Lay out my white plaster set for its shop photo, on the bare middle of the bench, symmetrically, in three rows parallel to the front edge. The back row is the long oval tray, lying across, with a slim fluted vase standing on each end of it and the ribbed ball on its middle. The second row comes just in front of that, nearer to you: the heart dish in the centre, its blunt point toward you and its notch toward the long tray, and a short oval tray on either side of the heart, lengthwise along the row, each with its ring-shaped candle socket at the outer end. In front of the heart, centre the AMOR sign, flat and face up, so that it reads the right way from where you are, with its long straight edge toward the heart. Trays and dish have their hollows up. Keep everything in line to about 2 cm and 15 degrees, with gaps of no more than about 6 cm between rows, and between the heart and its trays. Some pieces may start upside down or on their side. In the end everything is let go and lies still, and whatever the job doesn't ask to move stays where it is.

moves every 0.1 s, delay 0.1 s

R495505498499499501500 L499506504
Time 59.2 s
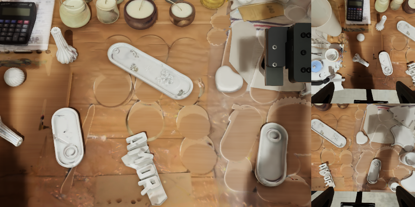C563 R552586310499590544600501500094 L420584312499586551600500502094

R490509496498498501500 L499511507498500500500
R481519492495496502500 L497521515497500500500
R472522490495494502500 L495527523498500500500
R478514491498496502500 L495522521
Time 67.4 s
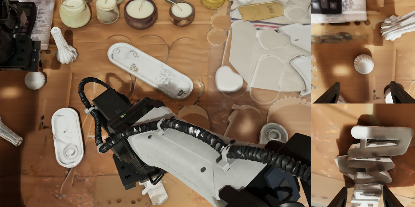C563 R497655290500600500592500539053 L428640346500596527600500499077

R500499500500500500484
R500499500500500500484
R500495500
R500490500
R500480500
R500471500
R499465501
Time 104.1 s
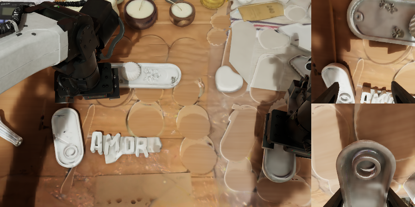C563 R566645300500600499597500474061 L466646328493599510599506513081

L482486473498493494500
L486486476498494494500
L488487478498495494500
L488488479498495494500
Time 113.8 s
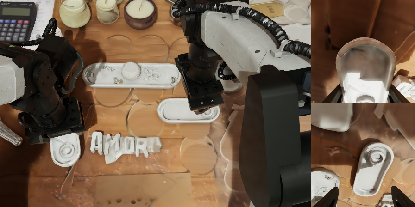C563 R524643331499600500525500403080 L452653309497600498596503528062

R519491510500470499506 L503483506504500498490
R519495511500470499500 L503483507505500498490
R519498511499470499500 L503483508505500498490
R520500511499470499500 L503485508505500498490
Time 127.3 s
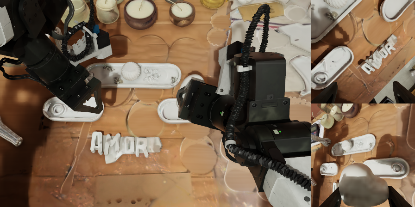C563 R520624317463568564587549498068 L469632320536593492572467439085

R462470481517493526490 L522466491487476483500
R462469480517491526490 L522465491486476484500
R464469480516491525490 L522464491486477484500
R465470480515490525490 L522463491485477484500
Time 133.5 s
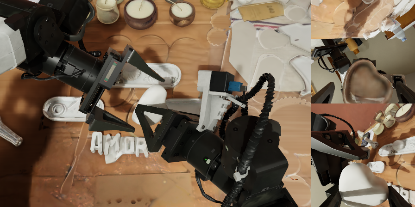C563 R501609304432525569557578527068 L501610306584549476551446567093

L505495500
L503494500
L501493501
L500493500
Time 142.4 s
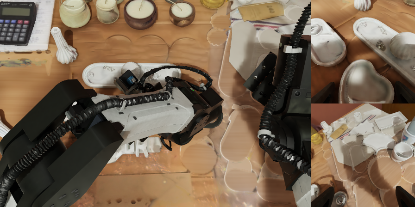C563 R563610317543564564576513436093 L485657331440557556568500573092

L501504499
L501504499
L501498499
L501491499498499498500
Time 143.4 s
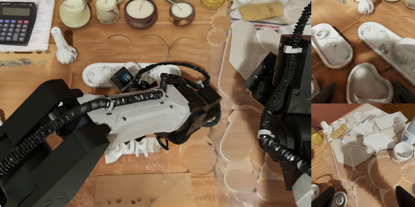C563 R563610317543564564576513436093 L482651329440559554568501573089

R492501504500498500500 L455473486497495498493
R489501505500497499500 L452481484497495498500
R490500504 L469483492499497496500
R486499506500496499500 L473482495502497494494
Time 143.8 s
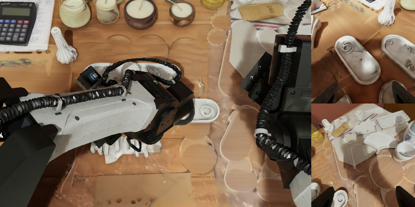C563 R561611318541564564578512438093 L467647323436560548564506577082

R481500508500494499500 L472483495503497493493
R475501511500493499500 L463485490502496493500
R482500508500495499500 L473484495502497494500
R478499510500494499495 L474484497503498494494
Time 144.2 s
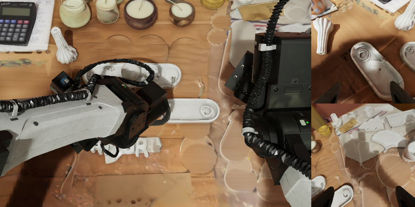C563 R554612320536565567583511445093 L456646319435562544561507579076

R473499512500492499495 L472486496503498494494
R463500515500489498500 L462488491503497494500
R473501511500492498500 L473486496504497494500
R473500511500492498500 L475486498504498494493
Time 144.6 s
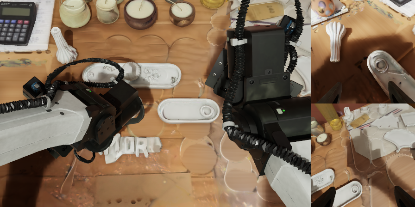C563 R546613324529566569588510453089 L446646316435563542558507581071

R471500513500491498500 L474488497504499495493
R462500516500488498500 L464489493504498495500
R471501512500491498500 L474487497504498496500
R471501512501491498493 L480487501505499496500
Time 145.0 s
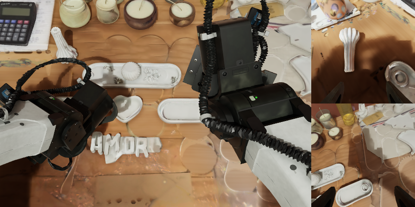C563 R534614328521567571593509464089 L434646312434565539555506583064

R467500513501489498493 L483488502505500496500
R459501517500486498500 L476489497504499496500
R468501513500489499500 L482487500505499496500
R467501513500489499500 L489487504505500496494
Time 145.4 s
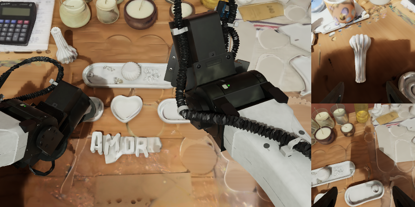C563 R524615333514568572597507475083 L426646309434565537553506585064

R464502512500488499500 L492489505505501497494
R456502515500485498500 L490490503505500497500
R466503511500488499500 L492489503505500497500
R467503511500488499493 L497488506506500497500
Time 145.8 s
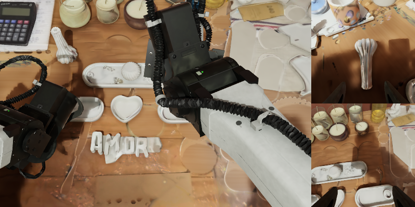C563 R514616337506568573599506487083 L422646308434566536553506585059

R464502513500487499493 L500488507506501497500
R455503516500484498500 L501488506506500497500
R464503511500487499500 L500488506506500497500
R465504510500487499500 L500488506506500497500
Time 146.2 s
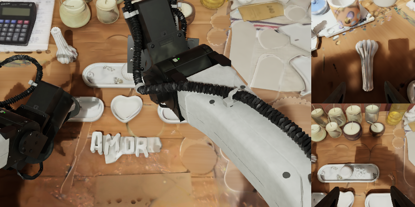C563 R503617342497569573600505499077 L422645309435566537553505584059

R463503511500486499500 L500490505505500497500
R454504515500484498500 L501494504503500498500
R463505510499487499500 L501498503
R464506508499486498493 L501499502
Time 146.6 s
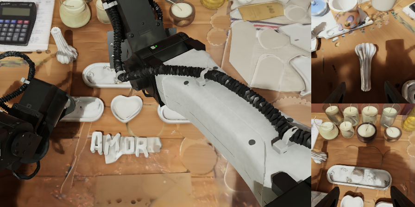C563 R493618347489569572599504511077 L422643309436566539553501585059

R463505509499486498493 L501498502
R455505513500484498500 L500498502
R464507507499487498500 L500498502
R464509506499486498500 L500498502
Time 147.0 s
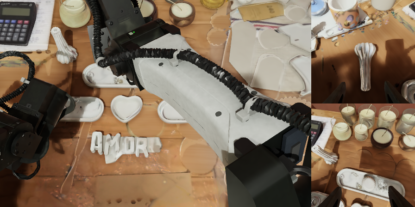C563 R482618352481569570597503524071 L422643309436566539553501585059

R462509508499485498500 L501498502
R455508512499483498500 L501498502
R464510505498486498500 L501498502
R464512503498486497493 L501498502
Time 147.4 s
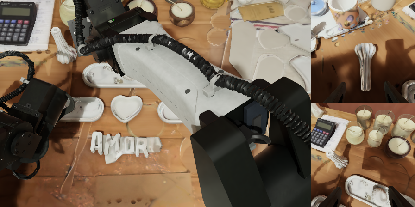C563 R471619357473568568593502536071 L422643309436566539553501585059

R463513503497485497493 L501498502
R459514506497484497500 L501498501
R468516501496487496500
R474518497496488495500
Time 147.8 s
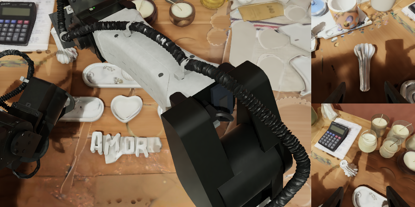C563 R461618362464566566588501547065 L422643310436566540553501585059

R478518496496489495500
R478516497496490496500
R480517496496491496500
R483518494495492496500
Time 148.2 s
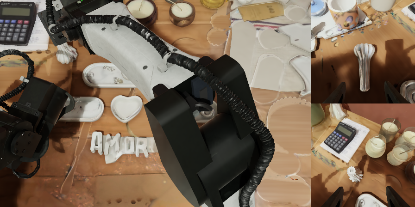C563 R454619364460567563584500554065 L422643310436566540553500585059

R488517493495493497500
R489517493495494497500
R489517493495494497500
R488516495496494497500
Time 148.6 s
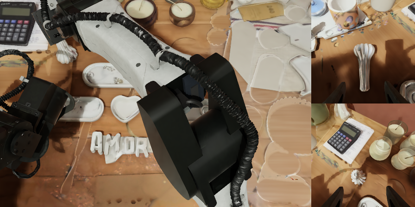C563 R451620365457567561581499558065 L422643310436566540553500585059

R488517494496494497500
R489517493495495496500
R491517492495496497500
R493517492495496497500
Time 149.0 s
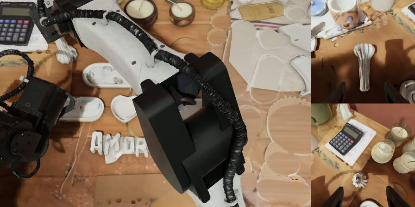C563 R449620366456567560580499560065 L422643310436566540553500585059

R496517491495497497500
R496517491496497497500
R496516492496497497500
R496516492496498497500
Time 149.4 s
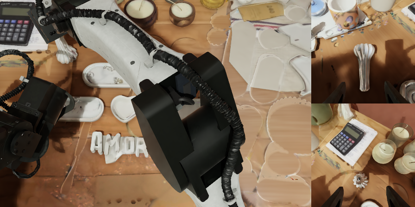C563 R448620366455567559579499561065 L422643310436566540553500585059

R497516493496498497500
R498512494497499498500
R500506497
hold
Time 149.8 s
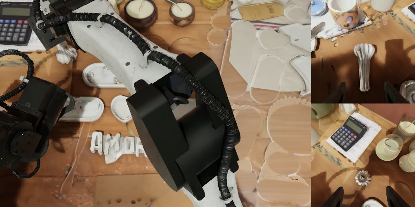C563 R447624364456570556578499563065 L422643310436566540553500585059

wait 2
R500504501
R499509502
R497517503
R495525505499499500500
R493530507
R493530507
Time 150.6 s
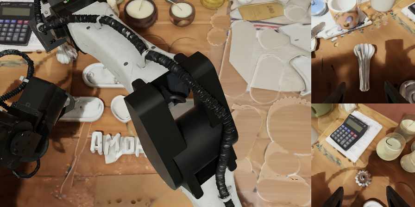C563 R447626364456571555578499563065 L422643310436566540553500585059

R494520507
R494512507503500502500
R495508508503500502500
R495510507503500502500
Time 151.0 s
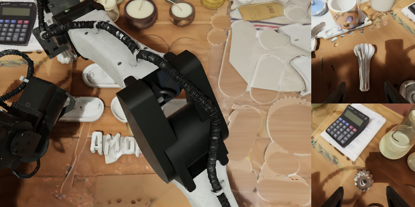C563 R446633365456572553577500563065 L422643310436566540553500585059

R495513506
R496511505
R496511505
R496512505
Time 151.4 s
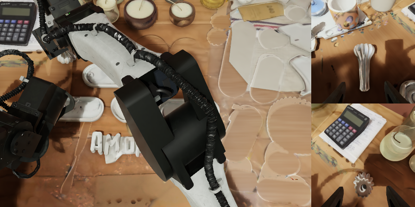C563 R445635367456571554577500563065 L422643310436566540553500585059

R496512505
R497510504
R497506504
R498503504
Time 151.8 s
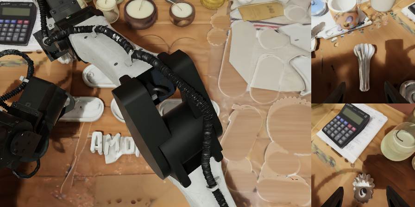C563 R444638367456572554577500563065 L422643310436566540553500585059

R498503503
R498503503
R498503503
R498504502
R499505501
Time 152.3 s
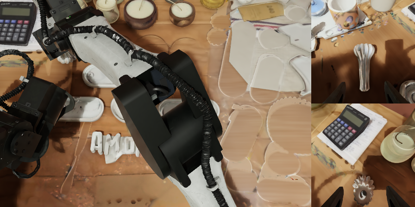C563 R444637368455570555577500563065 L422643310436566540553500585059

R500505500
R501502500
hold
hold
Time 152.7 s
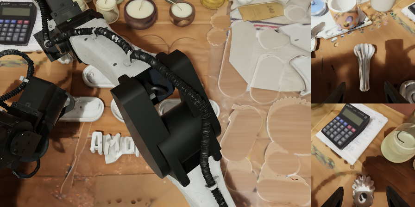C563 R444639368455570555577500563065 L422643310436566540553500585059

hold
hold
R500499500500500500460
R500499500500500500460
R500499500500501500464
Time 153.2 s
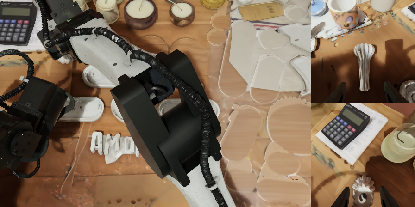C563 R444639368455570555577500563036 L422643310436566540553500585059

R500499500500501500483
R501499500500501500486
R500499500500501500486
R501494500500501500486
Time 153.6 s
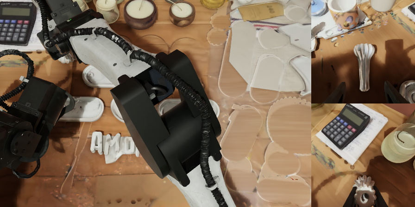C563 R444639368455570555577500563024 L422643310436566540553500585059

R501489500
R500480500
R501470500
R500464500
R499459502
R499464502
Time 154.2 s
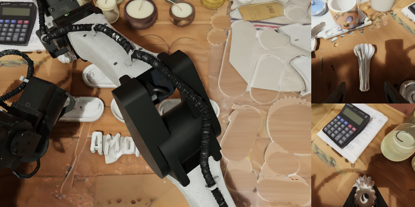C563 R444636367456572553577500563024 L422643310436566540553500585059

R499472502
R499477501
R498476502502500502490
R498475504503500502490
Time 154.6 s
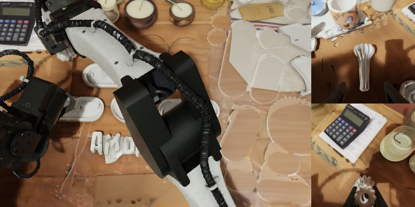C563 R444635367457573552577500563024 L422643310436566540553500585059

R497474504504500503490
R498480504503500503490
R500489501
R500489501
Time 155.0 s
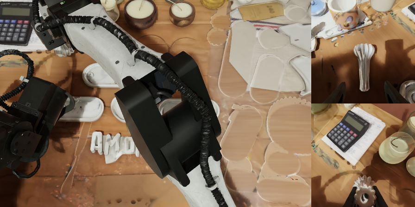C563 R444631368456572554577500563024 L422643310436566540553500585059

R500490501
R500490501
R500491501
R500492501
R500493500
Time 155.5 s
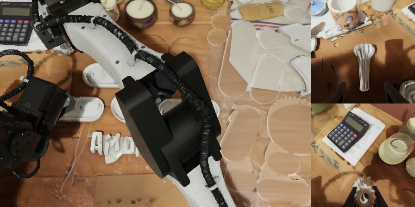C563 R444630368456572554577500563024 L422643310436566540553500585059

R500494500
R500495500
R500495500
R500495500
R500495500
R500495500
R500495500
R500496500
R500496500
R500498500
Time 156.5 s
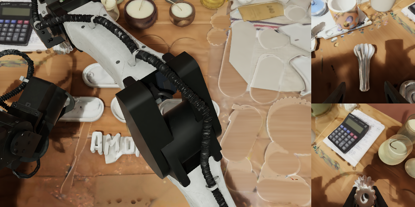C563 R444629368456571554577500563024 L422643310436566540553500585059

hold
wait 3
R506501499500501500490 L497506502
R512500498500502500490 L495512503
R525500494500504499490 L492522505499499501500
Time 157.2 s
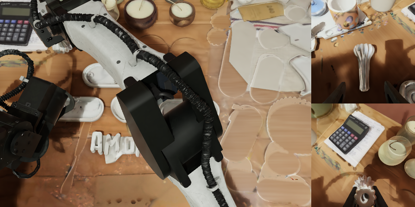C563 R444628367455571554577500564024 L422643310437566541553499585059

R534501493500506500490 L488533504497499501500
R544503495501508500490 L487538502495500502500
R548503499502509501490 L489535501496501501500
R545503501502509501490 L492528502497502501500
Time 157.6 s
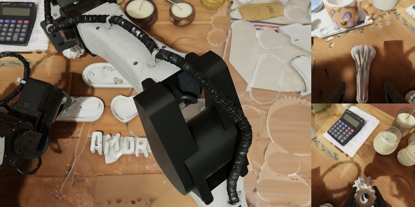C563 R454626362458572555579500561024 L419648313435565539551498586059

R543503500502509501490 L494525501497502500500
R542504499502509501490 L495524499496502500500
R544506496501509500490 L495524497496502500500
R546506496501510500490 L496521495495502500500
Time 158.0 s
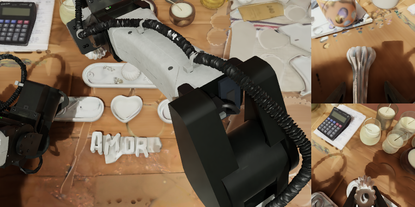C563 R467624360461571558583500555024 L417652315435564541551497586059

R547506497501510500490 L497518494495502500500
R547506496501510500490 L498516493495502499500
R547507496501510500490 L499516492495501499500
R547508495501510500490 L498516491494501500500
